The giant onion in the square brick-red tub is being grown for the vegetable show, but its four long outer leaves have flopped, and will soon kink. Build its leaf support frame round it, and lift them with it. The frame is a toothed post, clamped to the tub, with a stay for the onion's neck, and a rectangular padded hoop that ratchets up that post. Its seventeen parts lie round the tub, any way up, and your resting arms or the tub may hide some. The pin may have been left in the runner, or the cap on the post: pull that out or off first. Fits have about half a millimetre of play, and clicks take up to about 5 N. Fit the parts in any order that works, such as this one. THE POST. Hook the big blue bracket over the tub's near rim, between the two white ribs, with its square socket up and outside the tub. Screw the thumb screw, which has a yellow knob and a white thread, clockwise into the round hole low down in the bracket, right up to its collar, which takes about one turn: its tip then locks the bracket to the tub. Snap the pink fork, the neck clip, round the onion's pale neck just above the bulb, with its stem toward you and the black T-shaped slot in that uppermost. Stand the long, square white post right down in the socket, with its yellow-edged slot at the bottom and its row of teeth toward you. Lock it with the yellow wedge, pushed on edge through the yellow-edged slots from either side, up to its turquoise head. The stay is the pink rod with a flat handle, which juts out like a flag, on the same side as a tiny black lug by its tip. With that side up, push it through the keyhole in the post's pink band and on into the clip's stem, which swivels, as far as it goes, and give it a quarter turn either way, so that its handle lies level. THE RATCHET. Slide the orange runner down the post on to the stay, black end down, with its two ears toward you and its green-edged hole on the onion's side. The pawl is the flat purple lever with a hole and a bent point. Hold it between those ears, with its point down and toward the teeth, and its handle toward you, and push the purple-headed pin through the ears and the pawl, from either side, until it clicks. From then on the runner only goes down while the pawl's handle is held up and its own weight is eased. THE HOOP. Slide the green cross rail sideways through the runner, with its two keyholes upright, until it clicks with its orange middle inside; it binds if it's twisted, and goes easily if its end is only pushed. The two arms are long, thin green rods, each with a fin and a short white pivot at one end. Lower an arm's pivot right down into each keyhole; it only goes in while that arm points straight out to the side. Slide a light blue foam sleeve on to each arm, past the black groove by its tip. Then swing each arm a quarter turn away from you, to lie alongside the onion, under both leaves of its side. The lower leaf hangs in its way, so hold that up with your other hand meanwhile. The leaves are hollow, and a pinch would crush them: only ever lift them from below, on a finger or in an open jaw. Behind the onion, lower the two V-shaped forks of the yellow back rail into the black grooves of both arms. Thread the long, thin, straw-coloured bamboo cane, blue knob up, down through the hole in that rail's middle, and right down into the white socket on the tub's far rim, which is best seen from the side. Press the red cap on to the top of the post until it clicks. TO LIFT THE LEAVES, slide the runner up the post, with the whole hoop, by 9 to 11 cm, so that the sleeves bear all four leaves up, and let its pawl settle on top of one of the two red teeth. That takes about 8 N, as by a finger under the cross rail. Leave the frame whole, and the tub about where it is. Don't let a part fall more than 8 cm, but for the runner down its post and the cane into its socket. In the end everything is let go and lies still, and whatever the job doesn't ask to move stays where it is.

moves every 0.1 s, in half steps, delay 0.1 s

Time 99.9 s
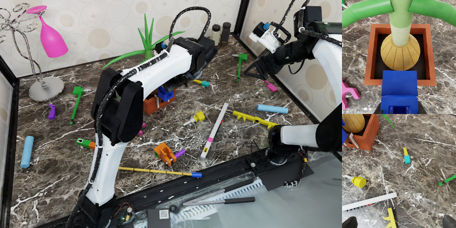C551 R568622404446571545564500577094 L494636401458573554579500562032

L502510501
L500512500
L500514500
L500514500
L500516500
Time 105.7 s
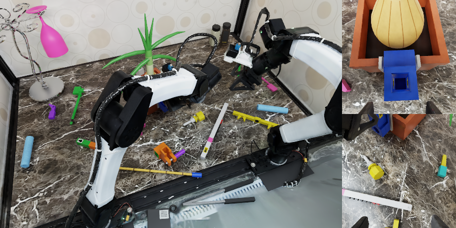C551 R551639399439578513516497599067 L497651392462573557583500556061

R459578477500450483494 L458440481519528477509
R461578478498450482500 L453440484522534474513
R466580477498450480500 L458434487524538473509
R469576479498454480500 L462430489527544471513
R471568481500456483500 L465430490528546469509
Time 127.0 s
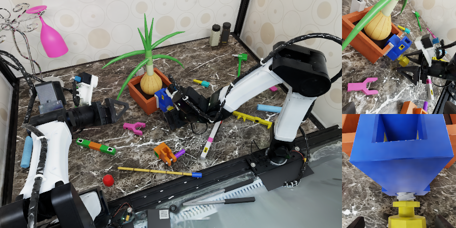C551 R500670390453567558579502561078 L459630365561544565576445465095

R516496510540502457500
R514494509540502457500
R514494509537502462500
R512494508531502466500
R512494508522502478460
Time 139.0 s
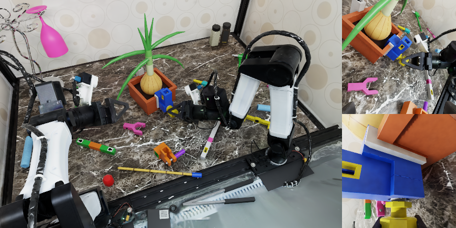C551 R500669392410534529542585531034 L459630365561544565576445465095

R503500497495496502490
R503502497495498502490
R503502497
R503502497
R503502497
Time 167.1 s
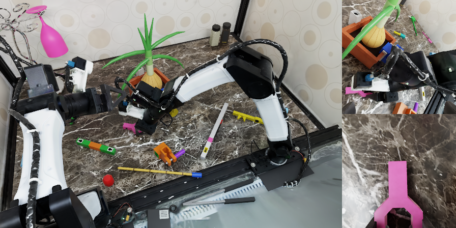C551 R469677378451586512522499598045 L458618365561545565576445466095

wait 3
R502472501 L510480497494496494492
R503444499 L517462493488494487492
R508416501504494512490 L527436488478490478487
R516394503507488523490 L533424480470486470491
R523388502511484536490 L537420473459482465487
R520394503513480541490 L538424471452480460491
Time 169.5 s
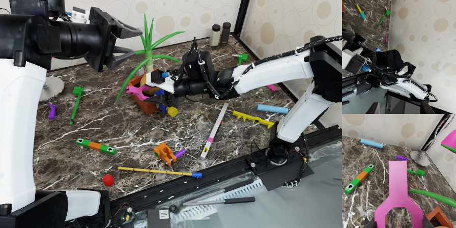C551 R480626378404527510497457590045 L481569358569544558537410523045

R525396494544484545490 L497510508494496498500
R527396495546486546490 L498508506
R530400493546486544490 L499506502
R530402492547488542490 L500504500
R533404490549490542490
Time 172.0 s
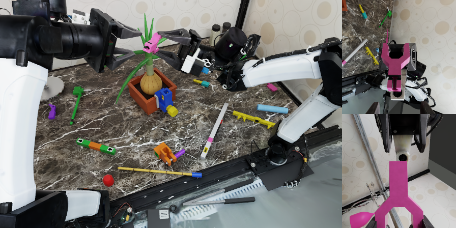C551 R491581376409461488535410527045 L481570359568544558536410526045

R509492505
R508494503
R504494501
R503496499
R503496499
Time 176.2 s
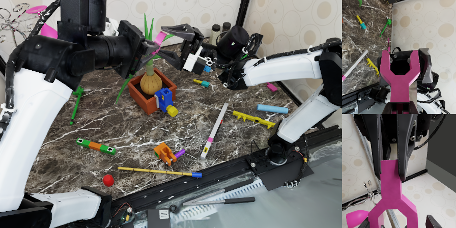C551 R494584379408463489533410528058 L493582366560546566548414517018

R594484503508500513500 L439628504486462565490
R607448510511502517537 L425628503485456567490
R611420511512502519537 L406636503481448572490
R585418498514500520518 L405614499481454561490
R541466485507490505500 L441552499495474539490
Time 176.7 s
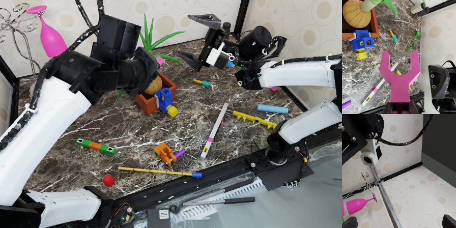C551 R512575383411455493543412522094 L487602366532565569567433532018

R522496499497486490500 L465534509503478535490
R533494516493488485500 L475550517503478541490
R542482519496492488500 L484566526503476547490
R542478508496490488500 L484572539504472550490
R520496498495488490500 L490562552508470549490
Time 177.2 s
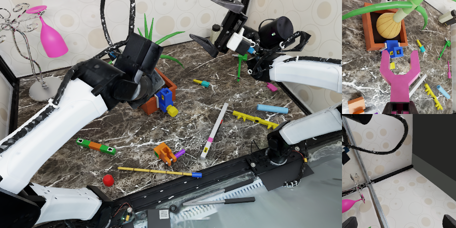C551 R520568386411456491542412523094 L485614368508571570579452539018

R503510497495490490500 L496552560513470547490
R495520496495490490500 L494528549513476534490
R494520500496494492500 L496524549514478532490
R494518500496494492500 L501522553514478532490
R493518502496496492500 L506522551510480531490
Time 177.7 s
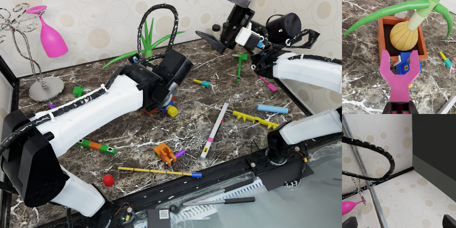C551 R521567385410457489539411525094 L487627378483568571583471547018

R492518504496498492500 L514522558510480531490
R494516506498498495500 L514514562514480532490
R494514506 L515506560515482531490
R495510507 L515516560512482534490
R499504504 L514516556512482534490
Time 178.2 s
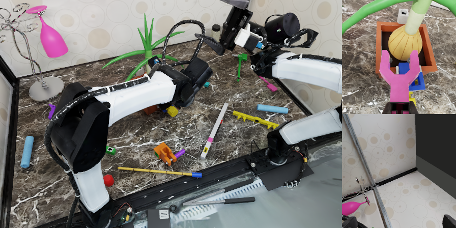C551 R521569385410459487536411526094 L493637389465563570583486554018

L508508545510484531490
L498506537509486529490
L487500531506486525490
L485496531506488525490
L482498528505488523490
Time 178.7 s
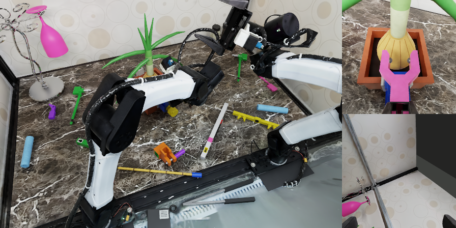C551 R521569385409459487536411526094 L498642398455555570581492558018

L476498521502492520490
L471494517500492517490
L468490519502494513490
L470490519502494513490
L472492520502496513490
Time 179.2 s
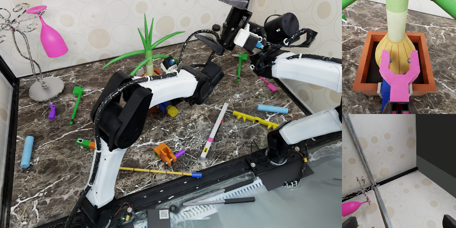C551 R521569385409459487536411526094 L496643401451553569580495560018

L473496518499496515490
L476496513499498515490
L478498507499498515490
L482498504497498514490
L480500502497496514490
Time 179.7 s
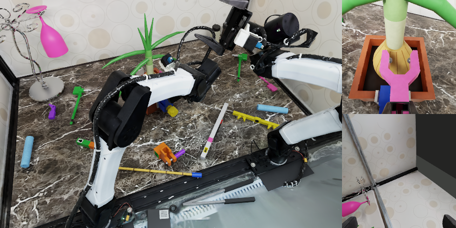C551 R521569385410459487536411526094 L495643403452553570580494560018

L480498502497496514490
L480498502497496514490
L483498500498496512490
L487496500499498510490
L494494500498500506490
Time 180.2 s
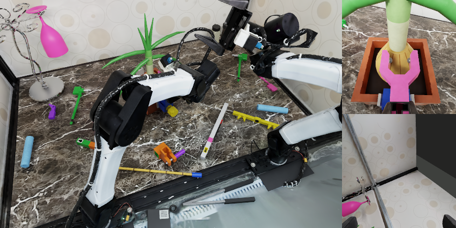C551 R521569385409459487536411526094 L493644403448551569579498561018

L498492499
L500494500
hold
hold
hold
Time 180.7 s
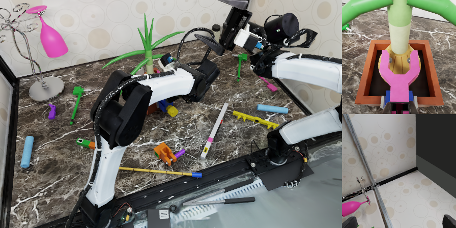C551 R521569385409459487536411526094 L492643403447550568579500561018

L498498506
L492498510502500501490
L494498511
L494498513
L495498513
L498500512
L496500511
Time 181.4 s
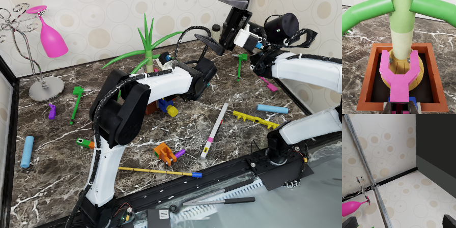C551 R521569385409459487536411526094 L490643405446550568579502561018

L495500513
L499502510
L496502511
L494504513
L493504514
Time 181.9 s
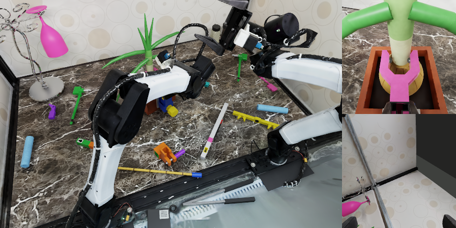C551 R521569385409459487536411526094 L490642407446549569579501561018

L490504516
L485506518
L485506520
L483506524504500495490
L483506524504500495490
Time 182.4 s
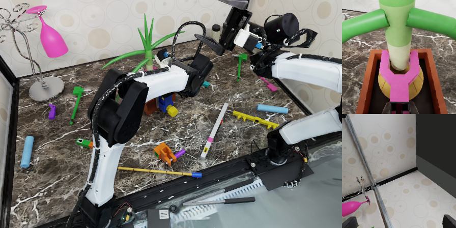C551 R521569385409459487536411526094 L488642408446549569580502560018

L485506520
L491506514
L497510503
L499510502
L499510502
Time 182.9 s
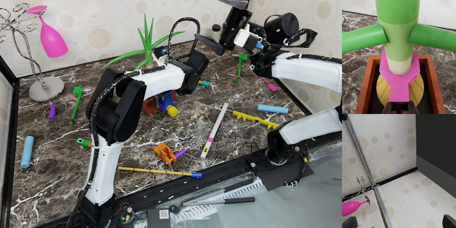C551 R521569385409459487536411526094 L486642411446549569579501561018

L499510502
L499508502
L499504502
hold
hold
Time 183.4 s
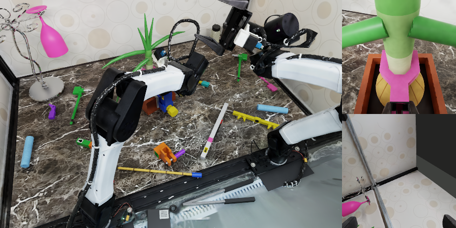C551 R521569385409459487536411526094 L486643411447548569580501560018

hold
R497506514491502495500 L507504498499502497490
R495512528482504490500 L514508496496504499490
R493520544472506484500 L514508496496504499514
R492524554465506479500 L512506496498504499514
R492524559459506477500 L524494481498504499512
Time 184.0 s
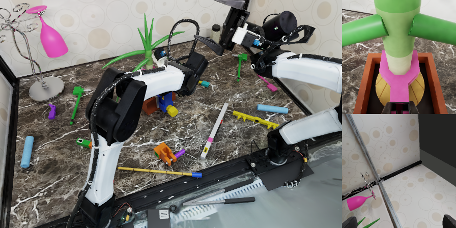C551 R520573391407465495531412535094 L487643411447549569580500560030

R493524561455506476500 L534482463
R497530558451504477500 L542476447493506502500
R497536556449504476500 L547466438491508501500
R502540549447504477500 L545466437487514500500
R504538544447504477500 L536470440482520496500
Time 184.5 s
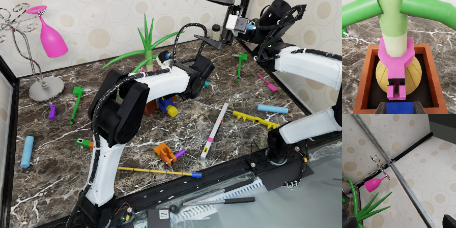C551 R520580403403479509522420556094 L492643405449552569582504557030

R510538539448504480500 L532478439474526495506
R511538536448504480500 L531490435467530497506
R515540531447502482500 L539504431460536499506
R515540524447502482500 L543514426456540499500
R517538517446502483500 L542518423455540501500
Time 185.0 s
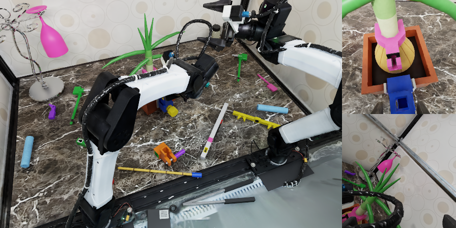C551 R523589412402497520518439577094 L497641397462565566590508543038

R519536511446502485500 L542514423455542501500
R521536505445502487500 L540512423458540500500
R523536502445502487500 L537512424458540500500
R523532495444502489500 L535510423460538499500
R524530491446502492500 L535510425460538499500
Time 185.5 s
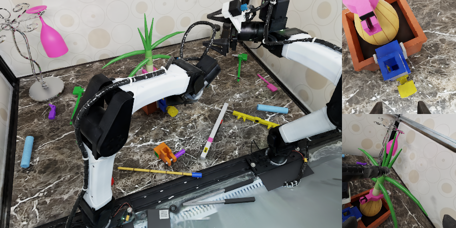C551 R529598416404514525519465592094 L503645388477580556597514521038

R526526486446502492500 L535508425462536499500
R526526481445502494500 L534506427462536499500
R525520477444502495500 L534502427463536498500
R525520471446502498500 L537496430463536498500
R524516466446502498500 L543496432463536496500
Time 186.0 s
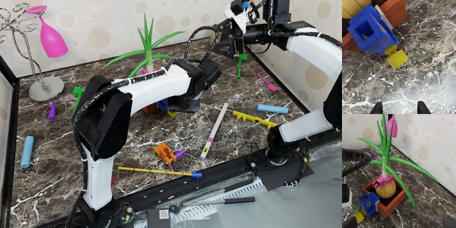C551 R535605416408530526526495597094 L507649378487591540599515499038

R524512462445502500500 L551500433463536496500
R523504457444502502500 L564520433461538497500
R522502455444502504500 L574538435458540500500
R519498452446502504500 L584554442457538502500
R517494451449500508500 L582556448461534501500
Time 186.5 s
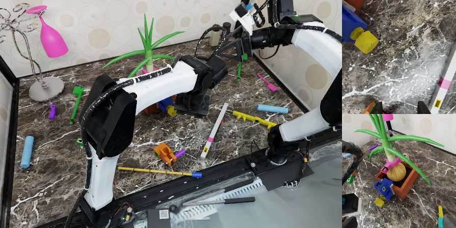C551 R542611412412542522534524591094 L518651372498597524597508477038

R509488455459498509500 L564540455470528502500
R506482460464498511500 L555530458474524502500
R501478462471498511500 L549522462476520502500
R499474468475498512500 L547524463478518503500
R497472471481498512500 L538526463480516504500
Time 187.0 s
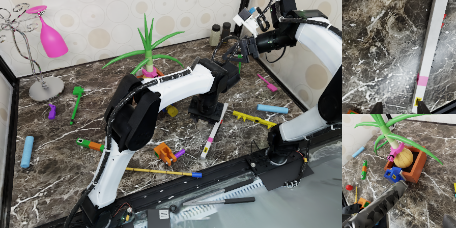C551 R545613406414548516539543582094 L529658370502599512594502465038

R495472477485496514500 L529524459481514506500
R494470481488496515500 L526518462483512505500
R493468483491496514500 L524514466486512504500
R491468484491496514500 L523514466485512505500
R491466484493496514500 L522516467485510505500
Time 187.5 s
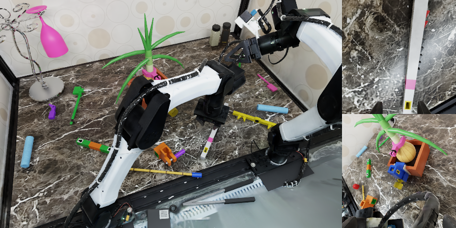C551 R547613404414550513540549577094 L534661369503600506592500460038

R493468485493496514500 L522516467485510505500
R492468487495496515500 L516516465487510506500
R491468488497496514500 L512512466489508507500
R488466492499494515500 L507508467489506507500
R488466492499494515500 L507506468492506506500
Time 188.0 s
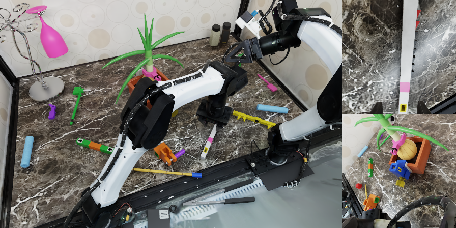C551 R547614403414550512541551575094 L535662368503600504591499459038

R488466492501494515500 L507508468492506506500
R488468492501494515500 L506508470492506506500
R489472494502496513500 L505508474492504506500
R491478495500496511500 L501506484494502504500
R495486496500498506500 L498502493
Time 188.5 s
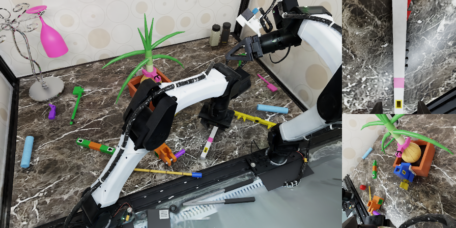C551 R546611403412546511537554576094 L536663365501600501590499456038

R497492497
hold
hold
hold
hold
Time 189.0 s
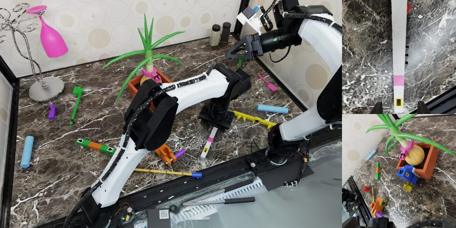C551 R546609403411544510536554576094 L536663365501600500590499456038

hold
L500520500
L498538499
L498538499
L500540500
L505536504506500496500
L503540503
L503536503
